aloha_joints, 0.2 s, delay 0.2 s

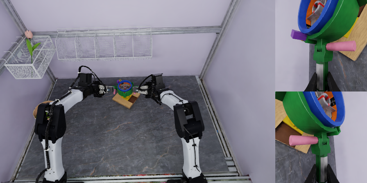R joints 15 123 90 -5 -19 -76, 554 -105 104, 64 50 -59, 70 -7 71, 18. L joints -10 125 96 -12 25 84, 562 130 106, 59 -54 -60, -71 2 -71, 18. Camera -106 -60 888, 63 -1 -78, -2 -100 -1
[-0.182, 2.186, 1.669, -0.208, 0.441, 1.468, 0.20, 0.257, 2.140, 1.567, -0.087, -0.338, -1.323, 0.20]

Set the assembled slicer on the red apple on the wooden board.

[-0.185, 2.222, 1.677, -0.247, 0.453, 1.460, 0.00, 0.255, 2.152, 1.563, -0.152, -0.331, -1.328, 0.00]
